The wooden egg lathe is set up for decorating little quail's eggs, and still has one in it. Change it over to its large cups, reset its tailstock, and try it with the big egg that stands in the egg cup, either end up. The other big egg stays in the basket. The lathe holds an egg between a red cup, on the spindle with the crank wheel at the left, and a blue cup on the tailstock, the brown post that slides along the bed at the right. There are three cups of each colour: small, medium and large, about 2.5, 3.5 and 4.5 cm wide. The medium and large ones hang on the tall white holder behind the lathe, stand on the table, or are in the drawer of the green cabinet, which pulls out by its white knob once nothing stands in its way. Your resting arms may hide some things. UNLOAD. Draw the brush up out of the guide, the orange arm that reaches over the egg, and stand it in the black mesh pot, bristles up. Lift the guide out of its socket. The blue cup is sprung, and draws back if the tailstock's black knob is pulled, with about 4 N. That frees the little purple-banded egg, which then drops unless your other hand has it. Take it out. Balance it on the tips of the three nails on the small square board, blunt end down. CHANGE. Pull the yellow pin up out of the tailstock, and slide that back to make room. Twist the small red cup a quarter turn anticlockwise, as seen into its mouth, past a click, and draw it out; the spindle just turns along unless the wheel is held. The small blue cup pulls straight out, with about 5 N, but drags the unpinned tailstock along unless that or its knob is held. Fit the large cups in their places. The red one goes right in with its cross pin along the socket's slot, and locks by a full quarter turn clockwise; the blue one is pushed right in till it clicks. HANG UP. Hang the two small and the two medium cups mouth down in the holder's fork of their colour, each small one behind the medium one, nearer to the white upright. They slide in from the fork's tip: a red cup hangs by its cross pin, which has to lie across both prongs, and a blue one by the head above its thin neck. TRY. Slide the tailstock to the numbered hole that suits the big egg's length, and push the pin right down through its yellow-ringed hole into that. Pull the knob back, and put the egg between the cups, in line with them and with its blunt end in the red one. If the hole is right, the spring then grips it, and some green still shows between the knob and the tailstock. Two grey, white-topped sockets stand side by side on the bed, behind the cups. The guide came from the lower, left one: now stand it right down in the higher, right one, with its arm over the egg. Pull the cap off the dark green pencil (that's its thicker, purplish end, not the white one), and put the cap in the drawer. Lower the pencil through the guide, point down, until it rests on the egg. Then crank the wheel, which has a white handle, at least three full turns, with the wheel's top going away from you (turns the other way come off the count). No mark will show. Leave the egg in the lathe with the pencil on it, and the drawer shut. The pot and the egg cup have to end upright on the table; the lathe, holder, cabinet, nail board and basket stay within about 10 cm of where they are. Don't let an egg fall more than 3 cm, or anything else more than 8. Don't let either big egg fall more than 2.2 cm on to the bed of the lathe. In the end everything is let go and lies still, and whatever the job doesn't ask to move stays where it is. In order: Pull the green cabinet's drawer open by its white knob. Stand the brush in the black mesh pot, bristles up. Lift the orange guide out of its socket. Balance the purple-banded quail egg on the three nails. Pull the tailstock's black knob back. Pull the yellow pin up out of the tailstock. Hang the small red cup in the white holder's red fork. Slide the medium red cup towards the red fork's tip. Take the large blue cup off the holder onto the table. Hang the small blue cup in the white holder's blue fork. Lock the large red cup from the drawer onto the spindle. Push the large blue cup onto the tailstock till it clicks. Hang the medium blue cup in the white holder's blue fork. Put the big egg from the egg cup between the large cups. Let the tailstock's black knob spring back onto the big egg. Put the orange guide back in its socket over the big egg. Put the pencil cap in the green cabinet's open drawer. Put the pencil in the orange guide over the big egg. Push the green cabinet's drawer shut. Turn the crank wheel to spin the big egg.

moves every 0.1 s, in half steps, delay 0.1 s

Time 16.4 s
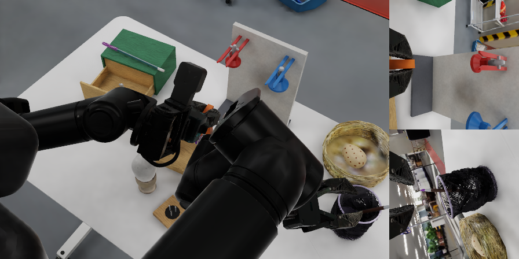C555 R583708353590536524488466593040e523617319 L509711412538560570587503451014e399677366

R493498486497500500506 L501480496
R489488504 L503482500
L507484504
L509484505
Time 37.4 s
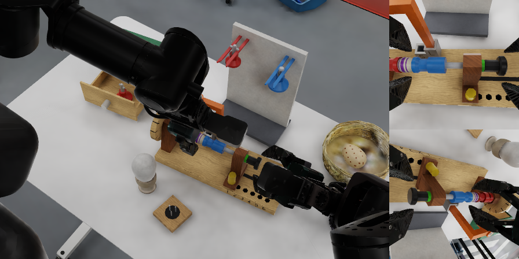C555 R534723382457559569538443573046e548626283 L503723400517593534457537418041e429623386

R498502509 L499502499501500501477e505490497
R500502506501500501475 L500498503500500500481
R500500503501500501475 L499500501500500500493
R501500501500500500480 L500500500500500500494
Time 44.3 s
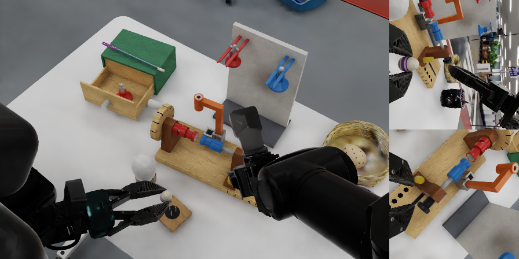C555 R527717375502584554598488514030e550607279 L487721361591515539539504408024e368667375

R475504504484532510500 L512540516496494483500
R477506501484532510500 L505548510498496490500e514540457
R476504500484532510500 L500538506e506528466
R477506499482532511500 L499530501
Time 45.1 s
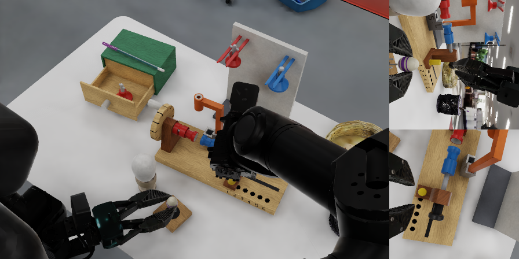C555 R521720375510594533596499472030e545611291 L489730363591510541541500409024e372675367

R492520503495506503500
R492516503496506502500
R492514503
R494516500
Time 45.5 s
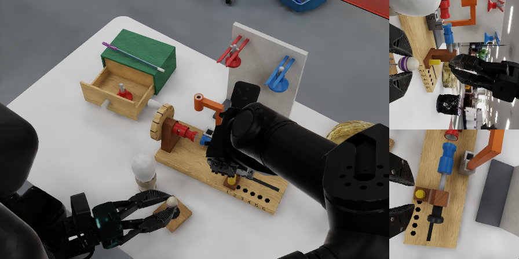C555 R521723376511595531595500469030e544613294 L489730363591510541541500409024e372675367

R496516502
R496514502
R496508499
R496504499
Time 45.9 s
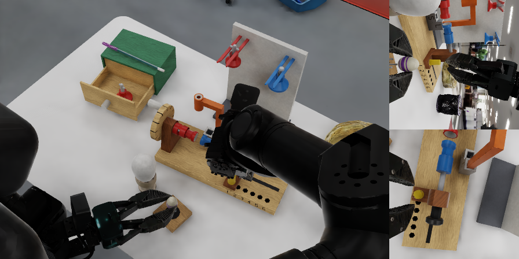C555 R521725377511595531595500468030e544614295 L489730363591510541541500409024e372675367

R496502499
R494502498
R494502498
R494502498
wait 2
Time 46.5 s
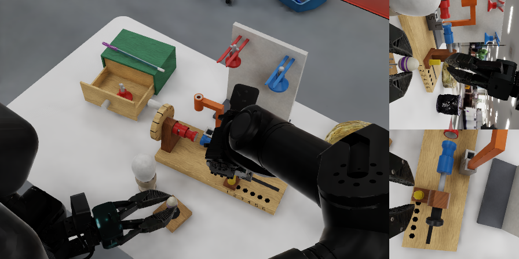C555 R520725377510595530595500469030e544614295 L489730363591510541541500409024e372675367

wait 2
L500504500
L499508501
L499510501
L501510501
L501508501
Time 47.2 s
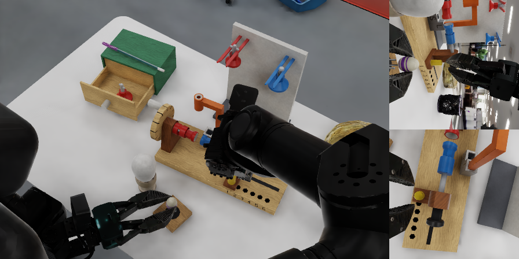C555 R520725376510595530595500469030e544614295 L489732363591510541541500409024e373676367

L500508500
L499508501
L500508500
L500506500
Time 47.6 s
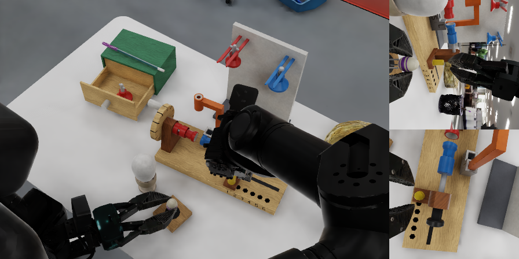C555 R520725376510595530595500469030e544614295 L489733363591509541541500409024e373676366

L500506500
L500500500
hold
hold
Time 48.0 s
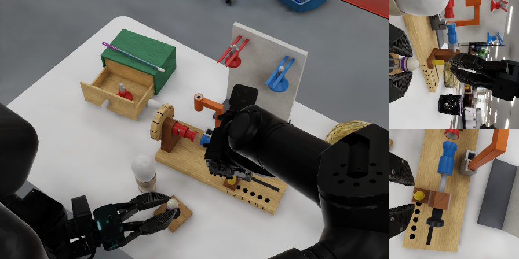C555 R520725376510595530595500469030e544614295 L489733363591509541541500409024e373677366

hold
hold
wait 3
R503512503 L500500500500500500514
R505524507 L500500500500500500507
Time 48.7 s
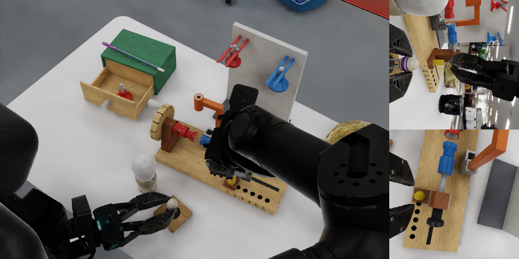C555 R520725377510595530595500469030e543615296 L489733363591510541541500409026e373677366

R506532511 L500500500500500500516
R507534514 L500500500500500500510
R505528510 L500500500500500500508
R505522507
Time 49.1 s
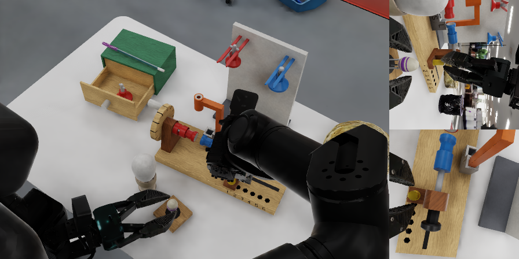C555 R521732378510595530595500469030e542618298 L489733363591510541541500409040e373677366

R503510505500500500479
R502504504500500500479 L499500499
R502500504500500500484 L488500495
R501498501500502500493 L481498491
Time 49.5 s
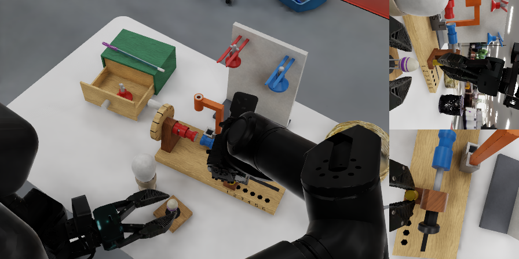C555 R521733379510595530595499469016e541619299 L488733363591509541541500409041e372676366

R501496501501502501493 L469496484
R501494501501500501493 L463490478
R501496501 L474494485
R501488501 L484488488
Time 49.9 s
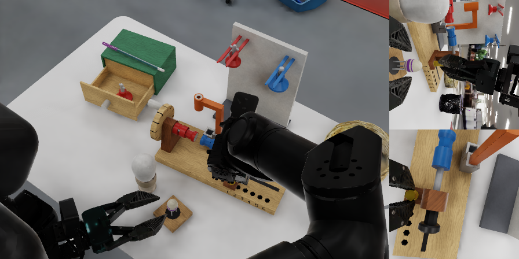C555 R521733379510595530595500469016e541619298 L482731360591510541541500409041e368675367

R501484501 L485482490
R501482501 L482480490
R501484501 L485482492
R501488501 L491488495
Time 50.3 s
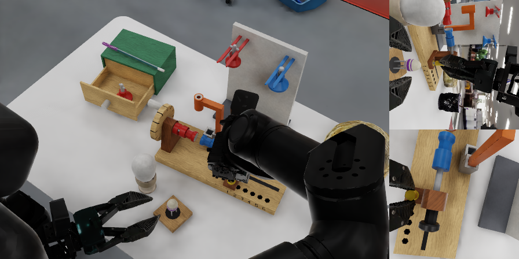C555 R521731379510595530595500469016e542618298 L479728359591510541541500409041e365673368

R501486501 L493482493
R501480501 L490474494
R501484501 L493480493
R503492503 L497492497e491500495
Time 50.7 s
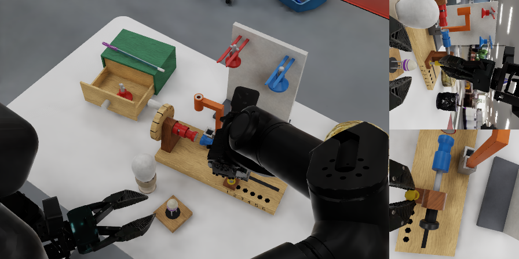C555 R521728379510595530595500469016e542617298 L477724358591510541541500409041e363672369

R503496503
R501496501
R501496501
R501496501
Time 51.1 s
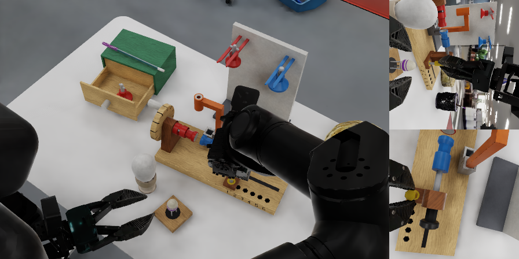C555 R521728379509595530595500469016e542616297 L477724358591510541541500409041e362671368

R503496503
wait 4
R507500498
R511500496
R515500495
R517500493
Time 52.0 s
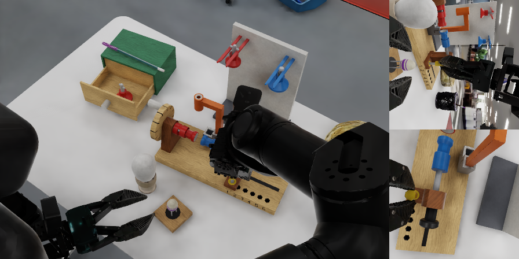C555 R522728378509595530595501469016e543616296 L477724358591510541541500409041e362671368

R515500495
R514500493
R517500493
R515500495
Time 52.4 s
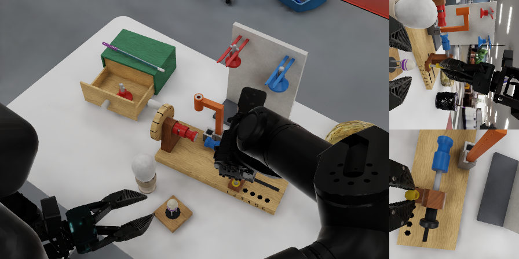C555 R524728377509595530595501469016e543616295 L477724358591510541541500409041e362671368

R514500493
R517500493
R517500493
R514502493
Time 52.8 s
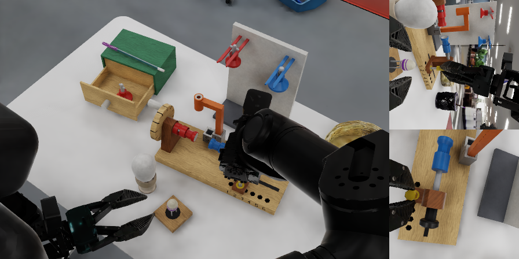C555 R527728376509595530595501469016e544615294 L477724358591510541541500409041e362671368

R517502493
R514502493
R517500493
R517500493
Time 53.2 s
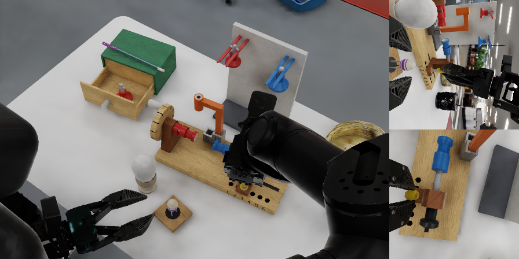C555 R529728375509595530595501469016e545615292 L477724358591510541541500409041e362671368

R517500493
R514502493
R517502493
R515502492
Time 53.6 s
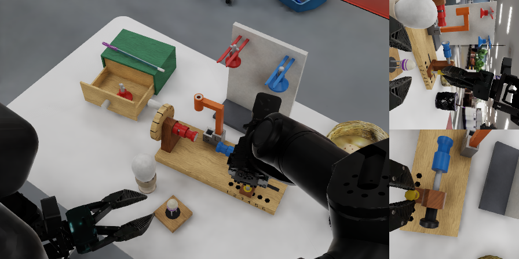C555 R531728373509595530595501469016e546615291 L477724358591510541541500409041e362671368

R517502493
R515502492
R512500495
R507500498
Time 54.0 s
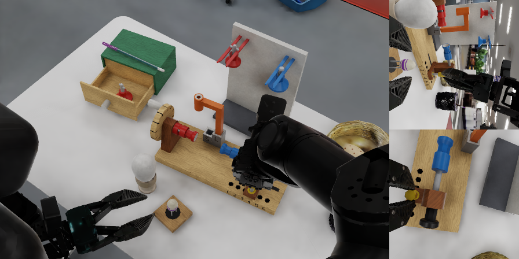C555 R533728372509595530595501469016e546614290 L477724358591510541541500409041e362671368

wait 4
R503504500
R503506500
R501508501
R500510500
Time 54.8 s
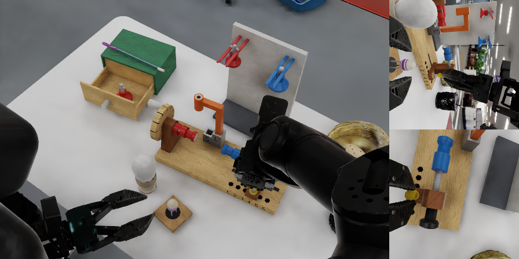C555 R533728372509595530595500469016e546615290 L477724358591510541541500409041e362671368

R500512500
R500514500
R500516500
R500516500
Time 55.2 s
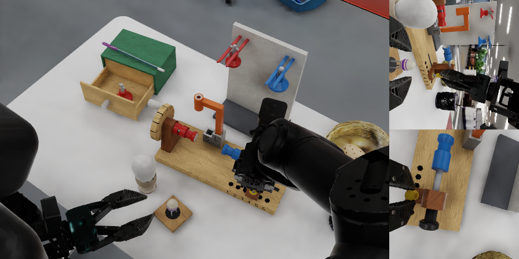C555 R533730372509595530595500469016e546616290 L477724358591510541541500409041e362671368

R500514500
R501514501
R501512501
R500510500
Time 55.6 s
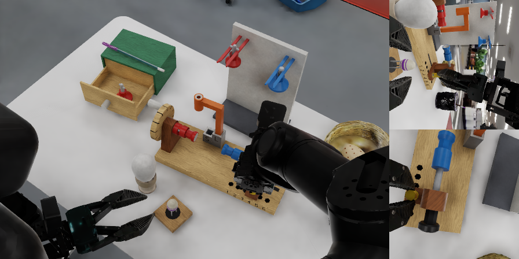C555 R533733372509595530595501469016e546617291 L477724358591510541541500409041e362671368

R500508500
R501506501
R501504501
R500504500
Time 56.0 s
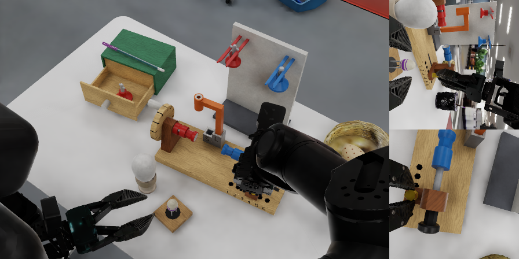C555 R533733372509595530595500469016e545617291 L477724358591510541541500409041e361670369

R500504500
R501504501
R500504500
R500504500
R500504500
R500504500500500500514 L495488503503504500500
R500504500500500500514 L488474508506508502500
R500502500500500500512 L476456519510514509500
R496502496500500500505 L469440520512518511500
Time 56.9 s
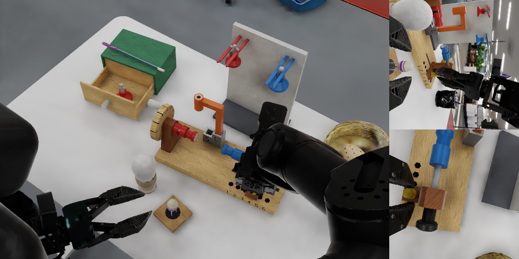C555 R534733373510595531595500469028e545617291 L475720359593511536535505407041e357665372

R496500496 L473446522510514506500
R497488492 L476450527512516508500
R499476492 L474452538516520512500
R500474494 L477458544515514510500
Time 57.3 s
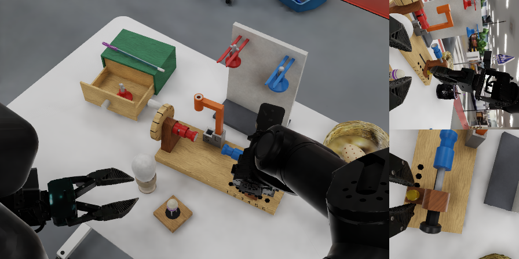C555 R533732371510595530595500469029e546616290 L469710364596515524522516404041e347652377

R496464496501498499505 L488474550513514509500
R493454493500496497505 L493488563513518512500
R491452498501494499500 L493492571515516510500
R488466505502488494500 L496494574515514508500
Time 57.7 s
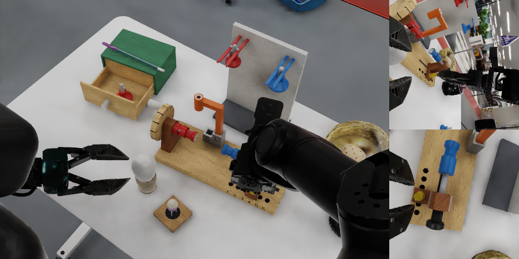C555 R531725370510595531596499472033e547613288 L467707374597521514508525404041e341640379

R485476508504484490500 L498500578513516509500
R481478510504482490500e500496500 L497500585516516509500
R478484513505478488500e497498503 L498498587516516509500
R477488517506476490500 L498500584516516512500
